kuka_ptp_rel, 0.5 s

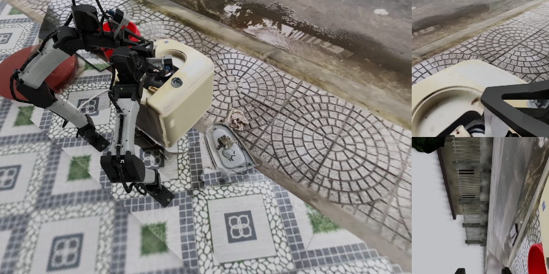R joints 40 75 84 -10 18 90, 355 -7 474, 93 36 -1, -1 -1 -100, 24. L joints -21 80 106 -42 22 6, 337 28 478, 69 -68 -26, -70 -71 0, 38. Camera -67 -585 983, 39 30 -87, 60 -80 0

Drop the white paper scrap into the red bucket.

R: GRIP(0.0)
L: PTP_REL {A1 -0.14, A2 -0.14, A3 -0.27, A4 0.16, A5 -0.27, A6 -0.04}
L: GRIP(0.0)
